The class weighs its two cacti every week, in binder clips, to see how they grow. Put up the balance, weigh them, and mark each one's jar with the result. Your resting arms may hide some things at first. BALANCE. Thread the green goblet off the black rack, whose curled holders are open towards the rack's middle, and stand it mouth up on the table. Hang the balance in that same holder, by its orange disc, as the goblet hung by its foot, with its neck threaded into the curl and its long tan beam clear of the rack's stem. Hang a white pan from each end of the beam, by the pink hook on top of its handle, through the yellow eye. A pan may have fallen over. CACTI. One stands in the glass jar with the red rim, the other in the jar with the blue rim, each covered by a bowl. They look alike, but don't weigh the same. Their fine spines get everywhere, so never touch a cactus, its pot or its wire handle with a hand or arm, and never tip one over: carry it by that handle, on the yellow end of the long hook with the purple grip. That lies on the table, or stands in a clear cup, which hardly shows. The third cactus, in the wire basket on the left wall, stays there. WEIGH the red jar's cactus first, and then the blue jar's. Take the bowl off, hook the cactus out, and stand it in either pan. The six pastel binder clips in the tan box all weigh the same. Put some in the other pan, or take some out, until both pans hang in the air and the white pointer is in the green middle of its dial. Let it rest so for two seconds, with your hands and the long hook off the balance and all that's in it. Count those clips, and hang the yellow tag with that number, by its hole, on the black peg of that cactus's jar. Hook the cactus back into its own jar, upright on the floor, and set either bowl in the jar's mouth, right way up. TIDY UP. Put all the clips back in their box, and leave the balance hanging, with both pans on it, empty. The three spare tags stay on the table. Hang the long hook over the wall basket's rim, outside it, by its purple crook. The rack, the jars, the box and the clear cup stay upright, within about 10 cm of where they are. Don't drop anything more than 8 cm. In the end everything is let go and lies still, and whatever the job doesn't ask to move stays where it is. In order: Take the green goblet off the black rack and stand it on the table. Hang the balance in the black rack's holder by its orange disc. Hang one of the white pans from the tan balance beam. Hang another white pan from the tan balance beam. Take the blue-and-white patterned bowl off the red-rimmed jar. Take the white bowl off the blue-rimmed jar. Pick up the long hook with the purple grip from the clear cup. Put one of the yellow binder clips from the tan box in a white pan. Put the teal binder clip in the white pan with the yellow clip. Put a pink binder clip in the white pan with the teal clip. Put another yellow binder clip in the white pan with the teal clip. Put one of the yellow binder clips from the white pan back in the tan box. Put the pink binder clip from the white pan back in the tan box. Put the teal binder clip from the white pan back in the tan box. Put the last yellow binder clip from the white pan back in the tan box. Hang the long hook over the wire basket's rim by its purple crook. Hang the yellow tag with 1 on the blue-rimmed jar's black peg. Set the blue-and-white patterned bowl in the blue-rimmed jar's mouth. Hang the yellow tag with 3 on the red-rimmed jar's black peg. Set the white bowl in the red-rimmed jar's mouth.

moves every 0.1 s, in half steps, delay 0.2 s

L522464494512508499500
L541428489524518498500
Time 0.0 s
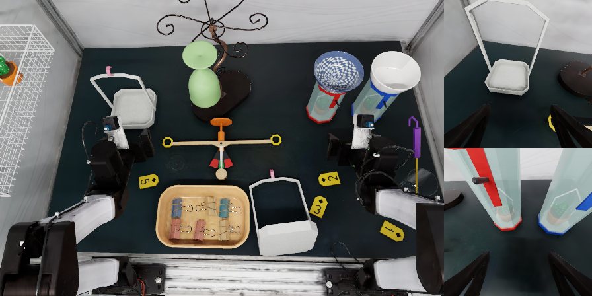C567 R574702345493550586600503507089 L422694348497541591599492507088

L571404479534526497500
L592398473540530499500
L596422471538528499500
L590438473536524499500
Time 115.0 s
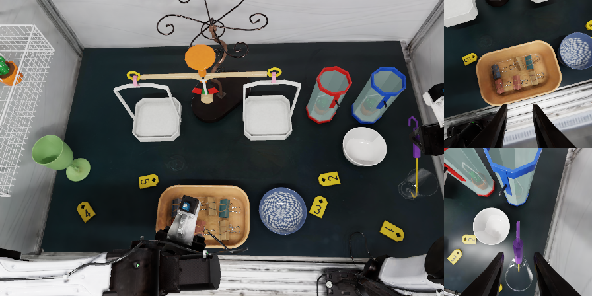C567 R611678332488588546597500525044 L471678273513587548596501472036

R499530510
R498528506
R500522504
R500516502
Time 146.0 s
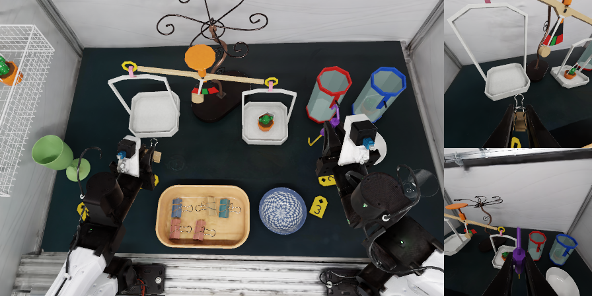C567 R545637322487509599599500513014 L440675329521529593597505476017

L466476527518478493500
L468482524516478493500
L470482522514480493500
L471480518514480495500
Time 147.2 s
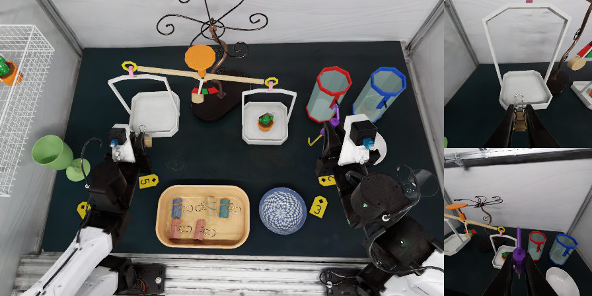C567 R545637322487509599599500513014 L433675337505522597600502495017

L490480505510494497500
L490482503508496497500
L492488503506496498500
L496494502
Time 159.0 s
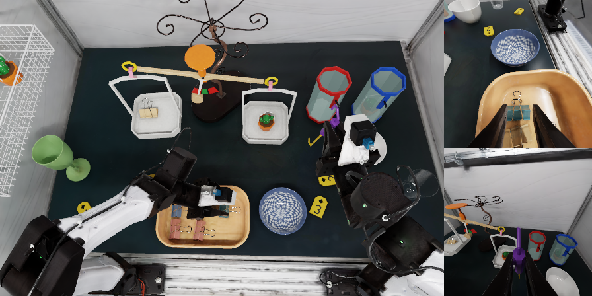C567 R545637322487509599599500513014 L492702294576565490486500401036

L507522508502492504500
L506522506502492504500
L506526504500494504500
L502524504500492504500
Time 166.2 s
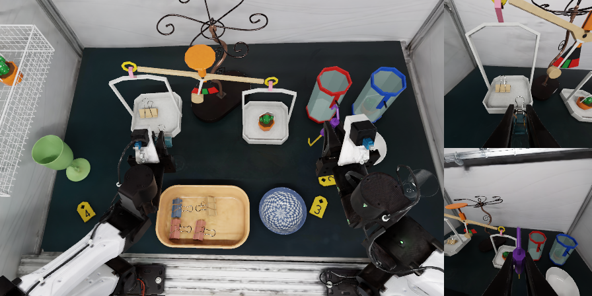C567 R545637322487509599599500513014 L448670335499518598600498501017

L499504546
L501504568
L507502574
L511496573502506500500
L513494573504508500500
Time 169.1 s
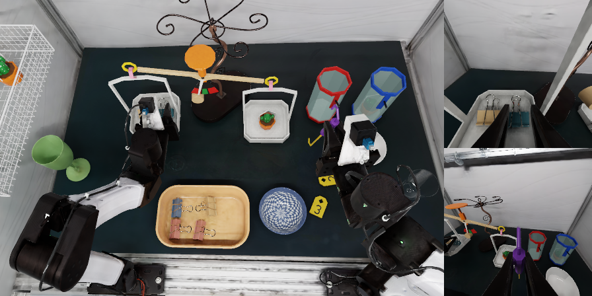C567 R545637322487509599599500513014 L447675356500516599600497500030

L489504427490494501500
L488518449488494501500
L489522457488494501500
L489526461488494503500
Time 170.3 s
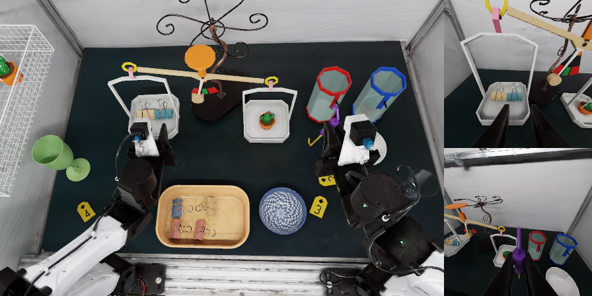C567 R545637322487509599599500513014 L448667338501515599600497500030

L491528485492496501500
L489526487492494501500
L491522489494496500500
L491522489494496500500
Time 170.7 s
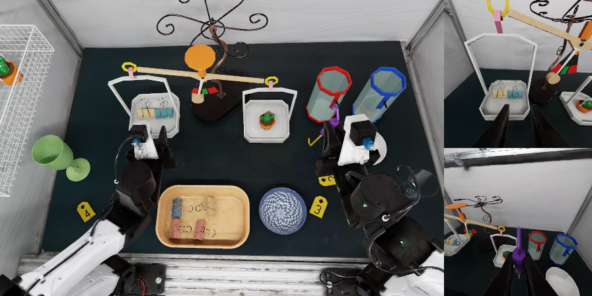C567 R545637322487509599599500513014 L448668337500516599600498500030

L491518491494496500500
L496508494
L498502496
hold
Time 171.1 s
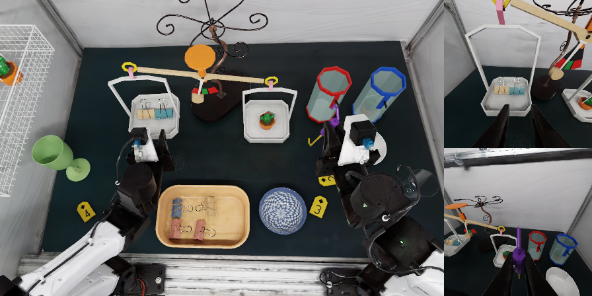C567 R545637322487509599599500513014 L447670335498519598600498502030

hold
hold
hold
hold
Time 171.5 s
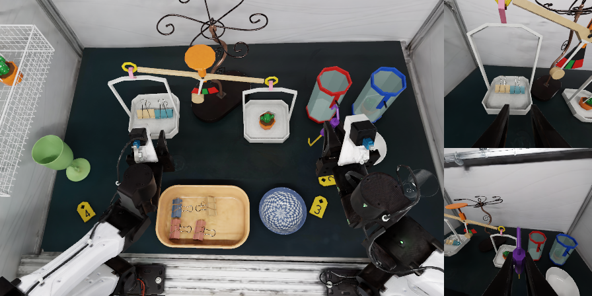C567 R545637322487509599599500513014 L447671335498519598600498503030

hold
L505508492498516504506
L511518481495532508506
L516524471493546511500
L520526466491554515500
L529530460489560517500
L535536453487562519500
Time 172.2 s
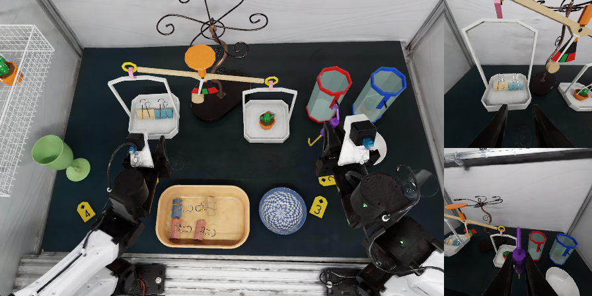C567 R545637322487509599599500513014 L446672331511521597599500489036

L536538441485564519500
L535538433483564519500
L532538423483566519500
L534542415481566519500
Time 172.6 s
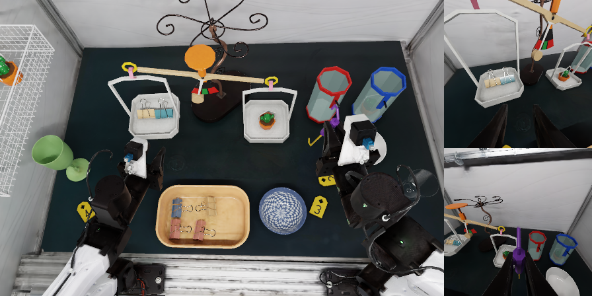C567 R545637322487509599599500513014 L447675325532526591594505465036

L535544405479566520500
L537540399479568518500
L537534399481568517500
L537524401485568515500
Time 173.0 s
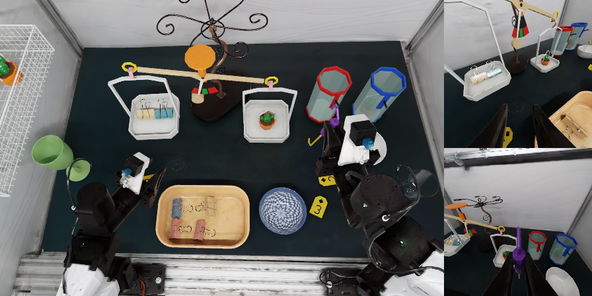C567 R545637322487509599599500513014 L449681312553537576579510439036

L541518403489568513500
L541516407491566511500
L544518415491566509500
L542518421490564507500
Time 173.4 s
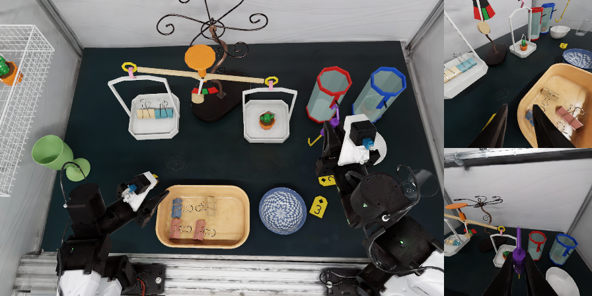C567 R545637322487509599599500513014 L452685301566547558561511422036

L541518429492564505500
L539514437496564504500
L542512445498562502500
L543510453500560502500
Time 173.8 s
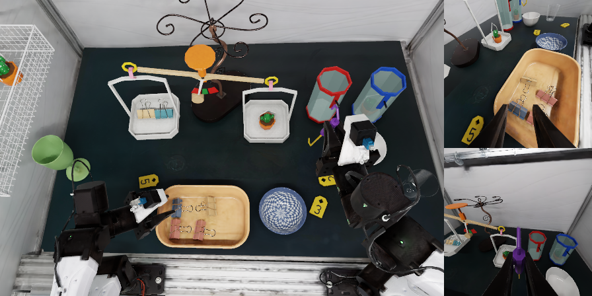C567 R545637322487509599599500513014 L457692290577557530533505406036

L539508461502556500500
L534504471502548498500
L529502482502540496500
L521494488504528494500
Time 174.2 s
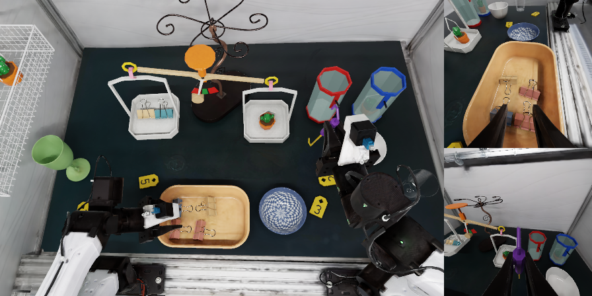C567 R545637322487509599599500513014 L462697284579561506506502400036

L519492493504524494500
L518490495504522494500
L520492495502522494500
L520494495500520496500
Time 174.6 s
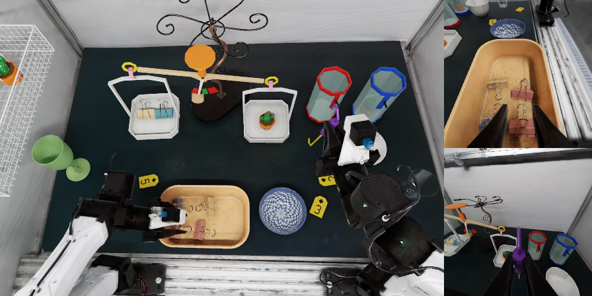C567 R545637322487509599599500513014 L464699282579562496494501400036

L520494495500520496500
L516494497500518496500
L510492499500512496500
L506490502500506496500
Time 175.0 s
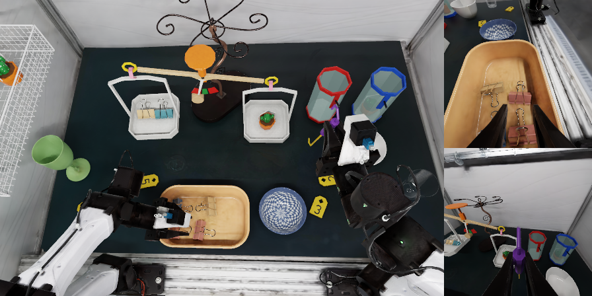C567 R545637322487509599599500513014 L466700281578562489485501401036

L506488502502504494500
L506488502500504494500
L506488502500504494500
L506488500
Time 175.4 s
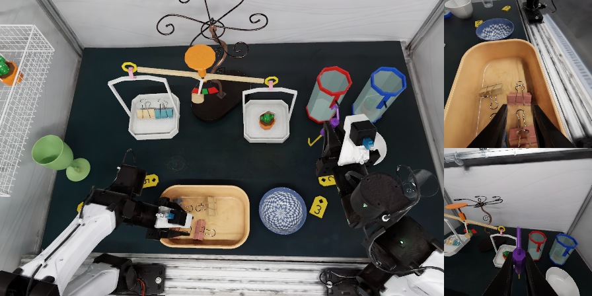C567 R545637322487509599599500513014 L466700281577562488483502401036

L504490496496502496500
L504492494496500496500
L504494494
L502496496
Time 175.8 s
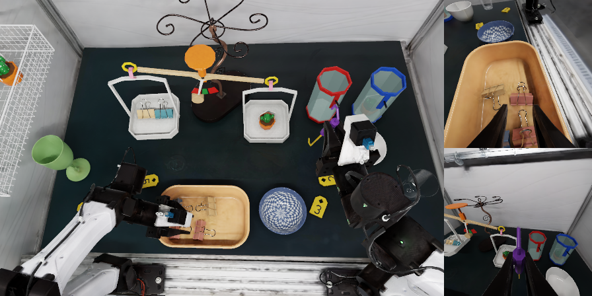C567 R545637322487509599599500513014 L467699282578562488482503402036

hold
hold
hold
hold
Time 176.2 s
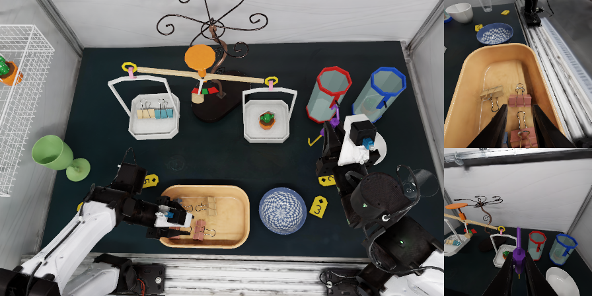C567 R545637322487509599599500513014 L467699281578561487482502402036

L516512497
L528522496498500500500
L528526496
L524530500
L520528504498494502500
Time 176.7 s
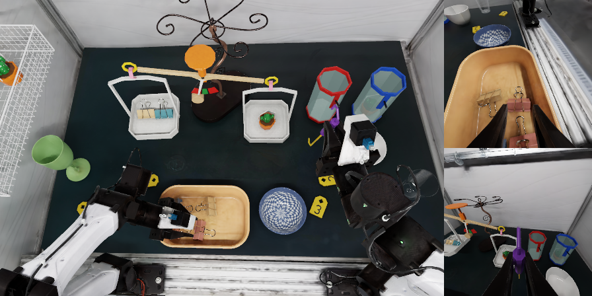C567 R545637322487509599599500513014 L471700279578560484480501402036

L520528504
L515524509500494502500
L513524509502494504500
L511524507502494504500
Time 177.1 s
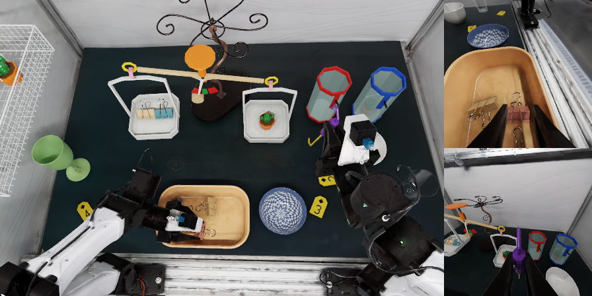C567 R545637322487509599599500513014 L474702279579559483480500402036

L510526505502496504500
L511528507502494506500
L507526508502496506500
L503520508504496506500
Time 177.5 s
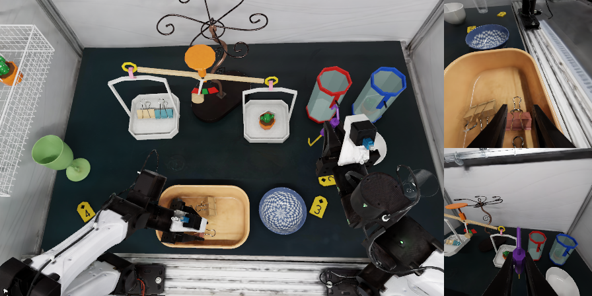C567 R545637322487509599599500513014 L476704278579558483480499402036

L499518510504494506500
L497516508504496506500
L494518506502496506500
L494516506502496506494
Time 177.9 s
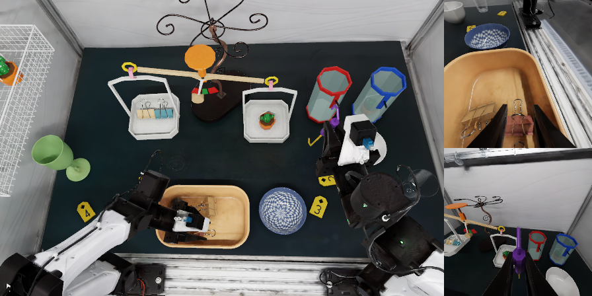C567 R545637322487509599599500513014 L477705279579559484481499402036

L496514504502496504494
L496510504502498504488
L498504502502498502488
L500500502500500500488
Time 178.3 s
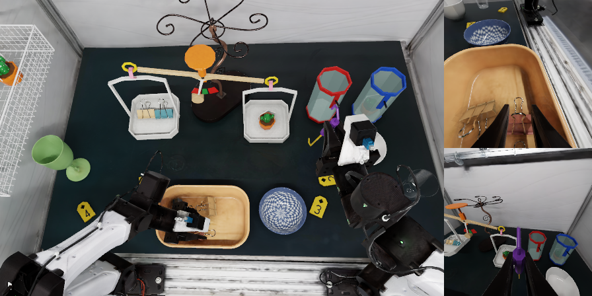C567 R545637322487509599599500513014 L476707279578561486482500402024

L500500500500500500489
L500500500500500500490
L500500500500500500494
L500500500500500500494
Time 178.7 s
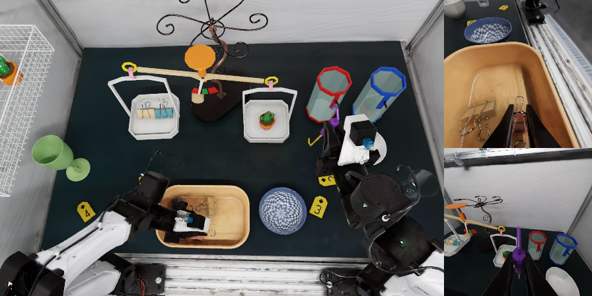C567 R545637322487509599599500513014 L476707279578561486482500402017

L500500500500500500494
L500500500500500500504
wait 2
L500470500
L500440500
L498414506500492500500
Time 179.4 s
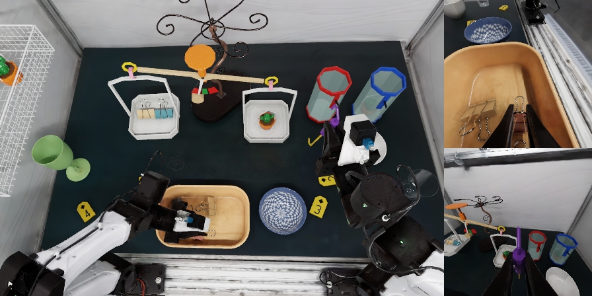C567 R545637322487509599599500513014 L476707279578561486482500402017

L495400512500486500500
L483410513496470502500
L475420518490458507500
L466428527490450507500
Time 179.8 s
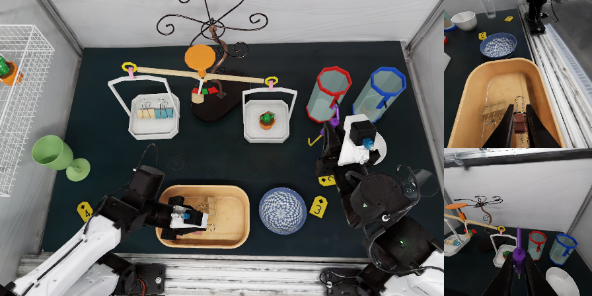C567 R545637322487509599599500513014 L477692281580560493487505401017

L463432537490444507500
L457442545492442505500
L453448548494442504500
L448454554496442502500
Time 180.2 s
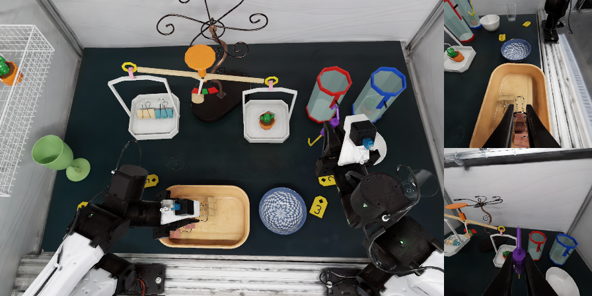C567 R545637322487509599599500513014 L472682286578562512512504401017

L446456558500442502500
L442462562502442502500
L443466564504444500500
L439470569506442500500
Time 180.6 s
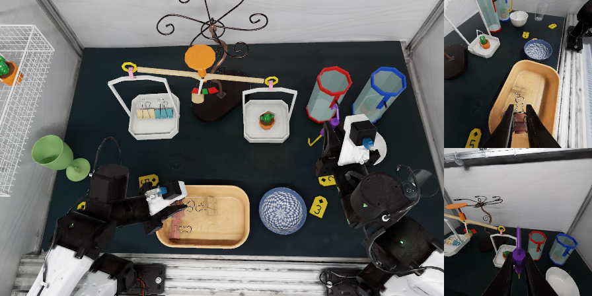C567 R545637322487509599599500513014 L463677295569564535543502410017

L439468573510444499500
L440468577512444499500
L438468581514442497500
L438470583514442497500
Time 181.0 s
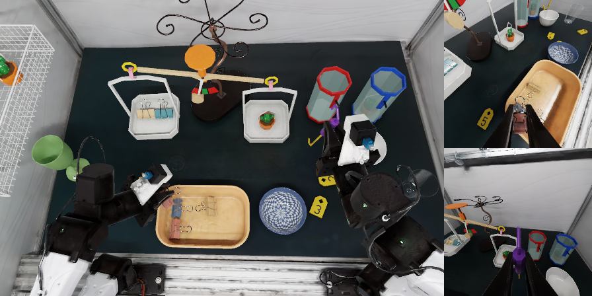C567 R545637322487509599599500513014 L454677303556565552566502425017

L438474585514442497500
L438480585514442497500
L438480585514440497500
L440480583514438495500
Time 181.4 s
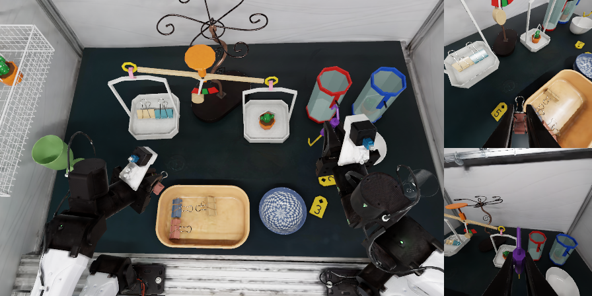C567 R545637322487509599599500513014 L447676312543564564582503443017

L442478581516438495500
L456476561516454497500
L462474557516456497500
L468470553516460497500
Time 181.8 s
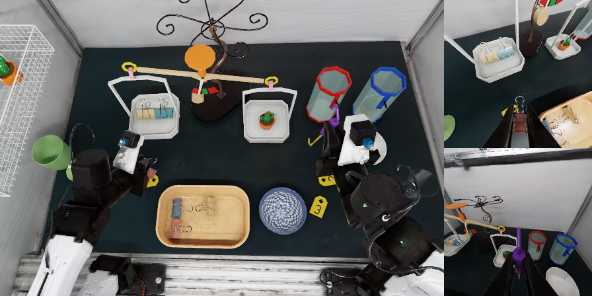C567 R545637322487509599599500513014 L439678322524565572594502467017

L470470552516462497500
L473466542516470497500
L477458540518472497500
L481454540518476497500
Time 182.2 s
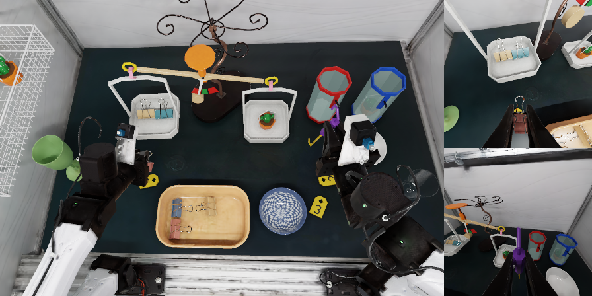C567 R545637322487509599599500513014 L435680326512565575599501483017

L483456541516476497500
L483454541518478499500
L485450539518478499500
L485452539518478499500
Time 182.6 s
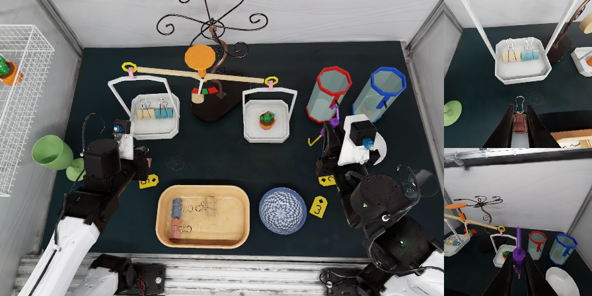C567 R545637322487509599599500513014 L434680329506565576600501491017

L487452535518482499500
L490454529518486499500
L492454525518490499500
L496456522516492499500
